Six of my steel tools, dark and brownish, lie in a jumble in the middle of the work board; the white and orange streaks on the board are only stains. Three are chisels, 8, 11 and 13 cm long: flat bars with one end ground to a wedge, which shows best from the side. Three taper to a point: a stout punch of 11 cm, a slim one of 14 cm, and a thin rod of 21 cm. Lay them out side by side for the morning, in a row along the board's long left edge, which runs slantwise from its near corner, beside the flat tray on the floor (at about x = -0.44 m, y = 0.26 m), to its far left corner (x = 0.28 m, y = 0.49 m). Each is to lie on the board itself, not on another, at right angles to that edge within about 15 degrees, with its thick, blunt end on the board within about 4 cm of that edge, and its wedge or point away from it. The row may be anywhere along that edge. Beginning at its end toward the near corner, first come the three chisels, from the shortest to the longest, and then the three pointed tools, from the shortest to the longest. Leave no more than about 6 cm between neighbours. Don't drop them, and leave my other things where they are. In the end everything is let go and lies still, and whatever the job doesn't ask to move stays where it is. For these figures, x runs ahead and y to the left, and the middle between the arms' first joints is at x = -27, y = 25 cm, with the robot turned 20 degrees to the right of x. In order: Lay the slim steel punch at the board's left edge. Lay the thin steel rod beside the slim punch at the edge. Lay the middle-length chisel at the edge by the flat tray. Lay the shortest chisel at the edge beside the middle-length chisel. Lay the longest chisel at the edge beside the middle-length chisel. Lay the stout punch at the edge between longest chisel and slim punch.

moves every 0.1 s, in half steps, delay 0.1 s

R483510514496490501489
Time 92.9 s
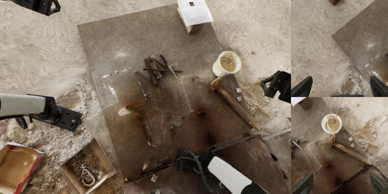C574 R611604291515589543595500468094 L438605349516588544594499467094

R469520527492482500489
R439538553485466500483
R421554569481456500489
R405568584477448499483
R398572590475446495489
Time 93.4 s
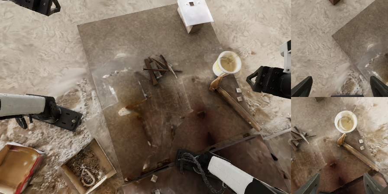C574 R599610299504592538599501488070 L438605349516588544594499467094

R393574594477446493483
R392568597480448490489
R393558600488452487483
R392552603494454487489
R391554599496458487484
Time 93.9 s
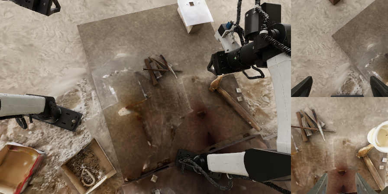C574 R575627317495598519597500526044 L438605349516588544594499467094

R391558599498462488489
R393568594498466488494
R396578589497470490500
R418586572493476490500
R438592555489482491500
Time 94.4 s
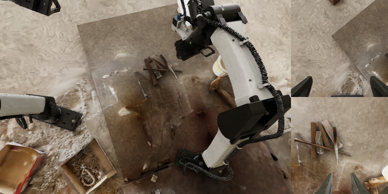C574 R551643336495599513587498549031 L438605349516588544594499467094

R470576530489490491500
R488558514489494493500
R497526505494496494500
R499506504
hold
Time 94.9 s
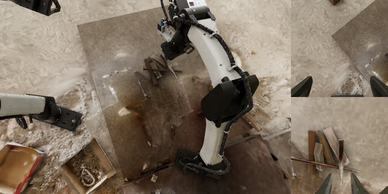C574 R545657341497600506585499553031 L438605349516588544594499467094

hold
hold
hold
hold
R499506496
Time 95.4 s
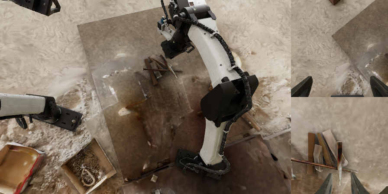C574 R545656342498600508584498554031 L438605349516588544594499467094

R500506494
R502504493
R502500493
R503500495
hold
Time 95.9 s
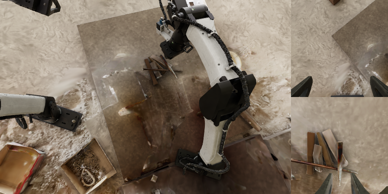C574 R545657342499600506584497555031 L438605349516588544594499467094

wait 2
R501514497496502499500
R503528495493500498500
R503542495489500497500
R502550493486500496500
R504552492486502496500
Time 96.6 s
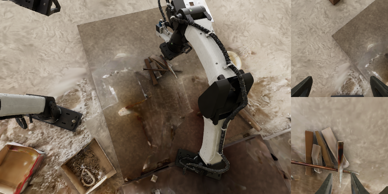C574 R545660341500600503584498555031 L438605349516588544594499467094

R503544495489502497500
R503532497493502498500
R501528497493502498500
R502526499
R502526499495502497500
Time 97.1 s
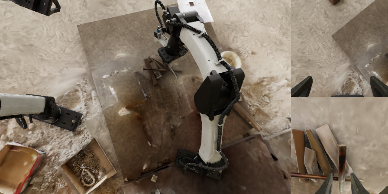C574 R545668340502600496584500555031 L438605349516588544594499467094

R502522499
R502518499496502499500
R500512500
R500508500
hold
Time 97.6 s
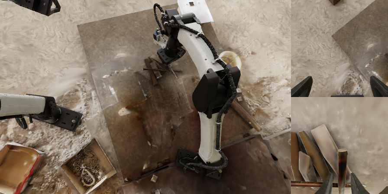C574 R546672340503600493584501555031 L438605349516588544594499467094

hold
hold
R502502499500502500469
R502502499500502500469
R500502500500502500487
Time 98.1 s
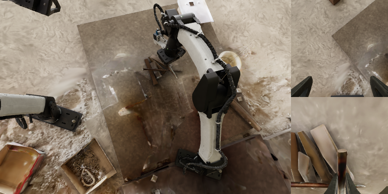C574 R546672340503600493584501555013 L438605349516588544594499467094

R499502498498500501487
R500502500500500500487
R500490500503500501490
R500478500505500503490
R500454500509500503490
R500432500514500506490
R500418500517500507490
R500406500521500506490
R499414503519500507490
R500434500514500504490
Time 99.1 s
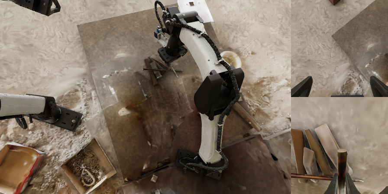C574 R546667340502600497584500555013 L438605349516588544594499467094

R501454497509500503490
R501460497508500504490
R501460497508500504490
R501460497508500504490
R501462497507500502490
R501470497507500502490
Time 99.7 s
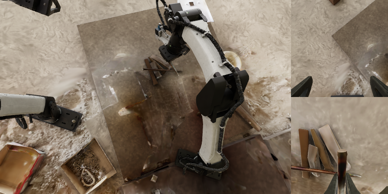C574 R546663340501600500584499555013 L438605349516588544594499467094

R501484497
hold
R499508503
R499510503
R499510503
R499510503
R499508503
R501508502
R501508502
R499508503
R499508503
R499506504
R481508493500486500490
R462508485500474500490
R427508466500444500490
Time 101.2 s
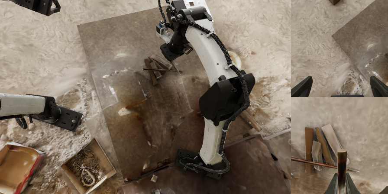C574 R545660339501600502583498556013 L438605349516588544594499467094

R396498455504418499490
R366492439507396502490
R352482429509384503490
R350470423514380506490
R350462421516380510490
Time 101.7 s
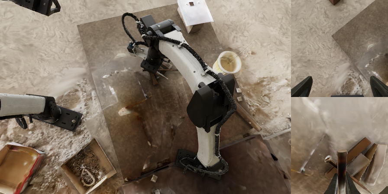C574 R523666327503600499542500591013 L438605349516588544594499467094

R351460419516388512490
R353464418517396514490
R364484421512420511490
R374502424507438508490
R412532452499462503490
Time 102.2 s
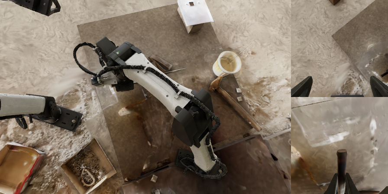C574 R495665309498600504477495597013 L438605349516588544594499467094

R443564480492478496490
R474574496489490493490
R491564505492496494490
R491526505
R486500509
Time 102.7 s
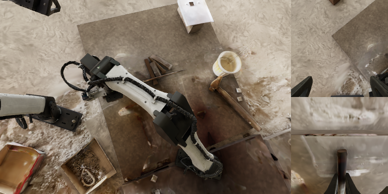C574 R487676303503600500465501594013 L438605349516588544594499467094

R488500508
R488500508
R488500508
R488500508
R488500508
R491500505
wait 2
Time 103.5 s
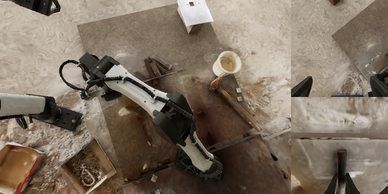C574 R485676304501600501464499593013 L438605349516588544594499467094

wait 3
R503500497
R503500497
R503500497
R504500499
R503500497
R503500497497500499514
R503500497497500499514
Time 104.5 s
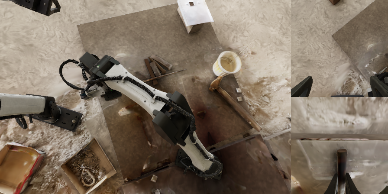C574 R484676304500600501464499593014 L438605349516588544594499467094

R503500497497500499512
R505502496
R505504496
R503504497
R502482499503500501500
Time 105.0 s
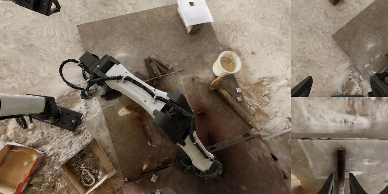C574 R484676304500600500464500593026 L438605349516588544594499467094

R502460499506500505500
R503414497511508513500
R505370496513516521500
R527326494517528526500 L520508496498508501490
R548302493518536530500 L541514491498516501490
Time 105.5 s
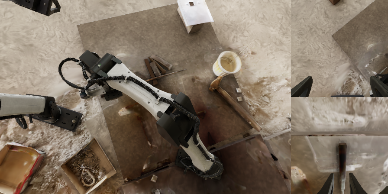C574 R485669304497600502466497594026 L438605349516588544594499467091

R594328485510548524510 L579530486496528501485
R628366479501556516510 L605540482495538504490
R651408474495566510515 L629548476495544506486
R657428474492570509510 L641552475495546506490
R656434470493574511515 L645560474494544508486
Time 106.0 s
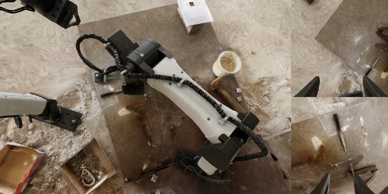C574 R506641302488599509497490599042 L458612344525591534582499442068

R656432470498578513510 L647564475494542508490
R654432471501584516515 L647564473497538509486
R654434469503586518510 L646564471499536509490
R652436471507592521515 L645564469499532509485
R650440470508594520511 L648560470500530508490
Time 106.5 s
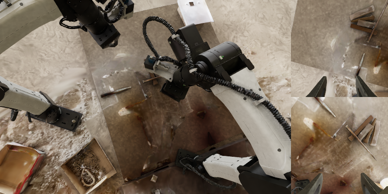C574 R540629299487598514548494588066 L488626335527595518557499418044

R650442470513598521515 L650554472503526503486
R646444471515598521510 L652546471506524500490
R647448473518600517515 L645556469504522501495
R645448475517600516511 L639566469503520503500
R646448477521596512505 L610580476500514508500
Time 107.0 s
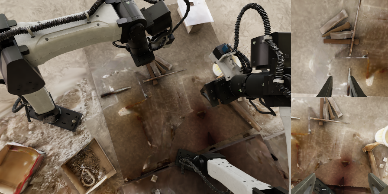C574 R573617295491595529592497538091 L518641326524597509536500407028

R647442481522592510500 L584588480498508513500
R637432489526580502500 L548572493498502513500
R627428492529568497500 L525554500499500511500
R597444497522550495500 L512526505502498506500
R577460499517538495500 L510506505
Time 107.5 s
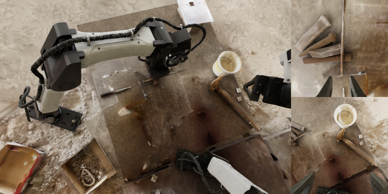C574 R603608290508592539598500481093 L530657322515599504529500404028

R541476504511520496500 L509500503
R519480507511510496500 L509500503
R509480508511506496500 L507502502
R504480507511504495500 L507502502
R504480507511504495500 L506502500
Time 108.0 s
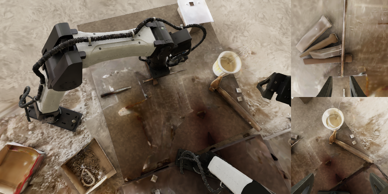C574 R610607290511591539596500471093 L530657322516599505530501404028

R504482507511504495500 L504504499
R504482507511504495500
R504482507511504495500
R504482507511502495500
R504484505508500493500
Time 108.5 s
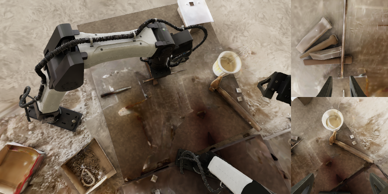C574 R610606290512591540595501469093 L531657322515599506530501405028

R503490503505500496500
R503494503
hold
hold
hold
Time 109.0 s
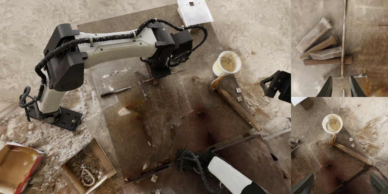C574 R610604291514589543595500469093 L531657322515599506530501405028

R500504500
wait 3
R500504500
hold
hold
L516500503501504497500
L533500506503506495500
L554508510502508493500
L564514509502508493500
L547534504500508500500
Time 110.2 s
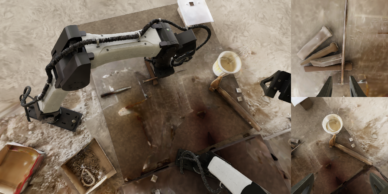C574 R610604291514589543595500469093 L536658324517598507530502405028

L525552499498508507500
L507554496497506509500
L506546498497506509500
L509530501497506505500
L511518501
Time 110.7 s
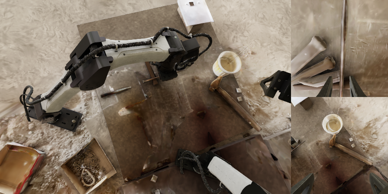C574 R610604291514589543595500469093 L541669324513599505529501404028

L504508499
hold
L503496497
L503496497
L503496497
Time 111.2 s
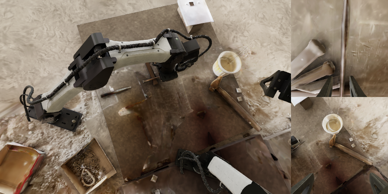C574 R610604291514589543595500469093 L541671325512599505529501404028

L501496497
L501498497
hold
hold
hold
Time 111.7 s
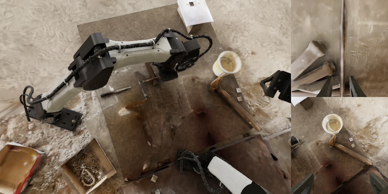C574 R610604291514589543595500469093 L541671325512599505526501404028

hold
hold
L500500500500498500472
L500500500500498500472
L500500500500498500490
L500500500500498500491
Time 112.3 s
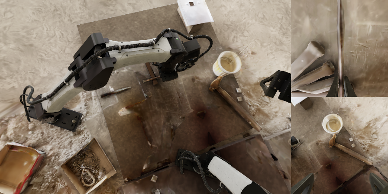C574 R610604291514589543595500469093 L542671325512599505526501403009

L500500500500498500491
L500490500501498497491
L500476500
L500454500504500492491
L500432500506500486491
L501420502505500484491
L500406500507498481491
L498418501505498484491
L496436499505498488491
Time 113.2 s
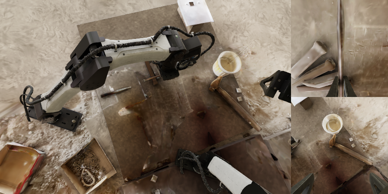C574 R610604291514589543595500469093 L542665325516598506526502404009

L494454500504500492491
L493464498
L493464498
L493464498
L493466498
L495474497
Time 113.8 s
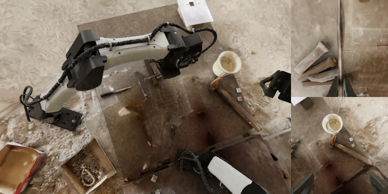C574 R610604291514589543595500469093 L542661325519598507526502404009

L496488499
L496504499
L496512499
L497510499
L500506500
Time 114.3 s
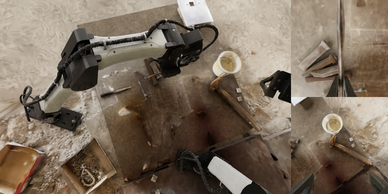C574 R610604291514589543595500469093 L542658325521597508526502404009

L500506500
L500504500
L500504500
L501504502
L501504502
L501504502
L485504500
L471504501499500503491
L446502502501500502491
L440480510506502494491
L413466510509502489491
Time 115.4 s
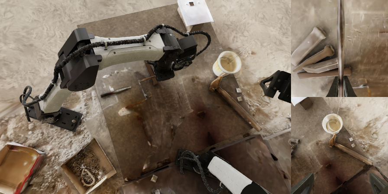C574 R610604291514589543595500469093 L534663322513599505526501403009

L393464514510500486491
L366476515509494489491
L356486509508492493491
L374520506503490503491
L392546504497490511491
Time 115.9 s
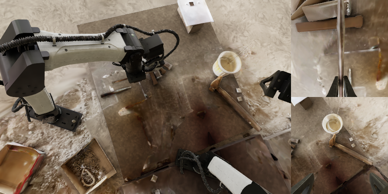C574 R610604291514589543595500469093 L505661318511599506529502404009

L440570510493492517491
L470582511490496520491
L498568515492500515491
L502562514492500515491
L503532516498500507491
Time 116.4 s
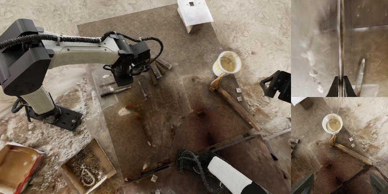C574 R610604291514589543595500469093 L494673317498600500532500405009

L508512518
L510502520
L510500518
L510500518
L508502518
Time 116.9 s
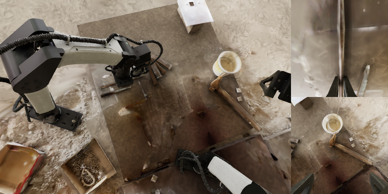C574 R610604291514589543595500469093 L493676317496600498532500405009

L507502515
L501506510
L499504504
hold
hold
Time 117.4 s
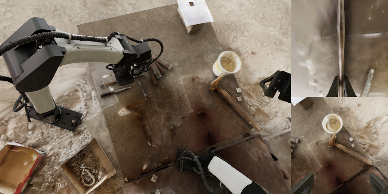C574 R610604291514589543595500469093 L494676319497600499532501405009

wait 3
L500500500498500501514
L500500500498500501514
L499500498498500501511
L496502495
L496502495
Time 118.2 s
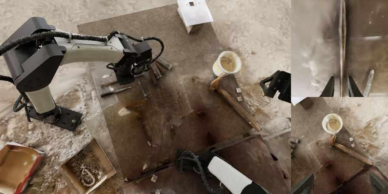C574 R610604291514589543595500469093 L495676320497600500532501405022

L496502495
L496480495503496495500
L496458493505492488500
L502424493506450479500
L508392493508410470500
L532404502500386473500
L554428512490378480500
L572460517483376486500
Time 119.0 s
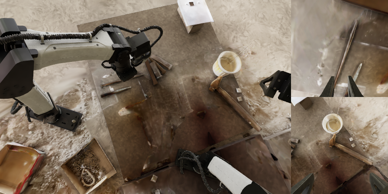C574 R610604291514589543595500469093 L499663322509599507564499423022

L571488513474376491500
L563506506470376497506
L558504505470374497506
L562498504471374494505
L562496504473374494500
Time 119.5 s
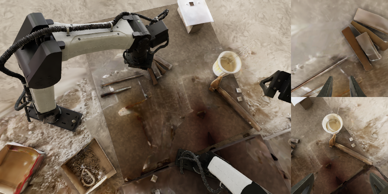C574 R610604291514589543595500469093 L515660329512599506598489486028

L564498503471376494500
L566500502471376494500
L570502503470382492506
L575502504472388492506
L581500506477412488500
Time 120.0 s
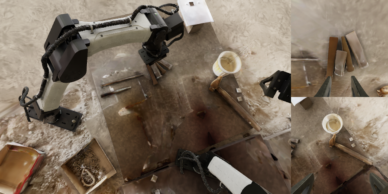C574 R610604291514589543595500469093 L530660335517598504581483556033

L584502507483434486500
L572504503488460487500
L560504498491476490500
L534506487492488496500
L516504478491494499500
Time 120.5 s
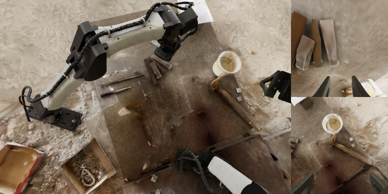C574 R610604291514589543595500469093 L546659342526596508557478579035

L504506472492496502500
L504504474492498502500
L504504474492498502500
L502504474492498502500
L504506478494500502500
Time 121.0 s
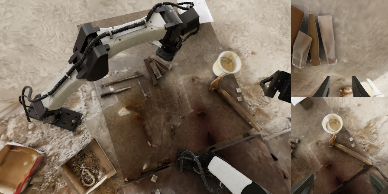C574 R610604291514589543595500469093 L547659341527596507555479581035

L502506485
L500506494
L498504501
L496504501
hold
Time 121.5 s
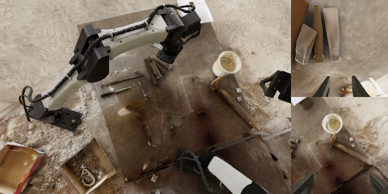C574 R610604291514589543595500469093 L547660339526596505555481581035

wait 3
L499506503
L496514501
L494528502497500503500
L497530503497500503500
L506526506
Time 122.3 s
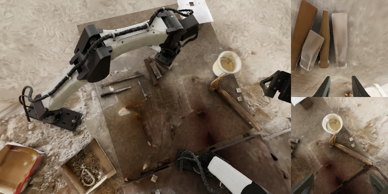C574 R610604291514589543595500469093 L545664337522597502556485582035

L508536506499500503500
L510542505
L513542507
L516530510501500497500
L516524512
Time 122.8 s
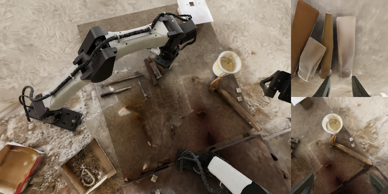C574 R610604291514589543595500469093 L545670337518598500556489582035

L516522510501500497500
L518520509
L515520508
L511520507
L508518506
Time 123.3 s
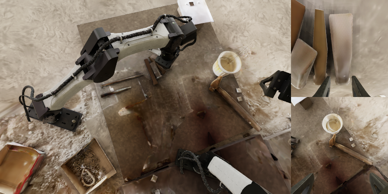C574 R610604291514589543595500469093 L546672338519598501556489582035

L508514504
L508512504
L506510505
L506510505
L506508505
L505504503
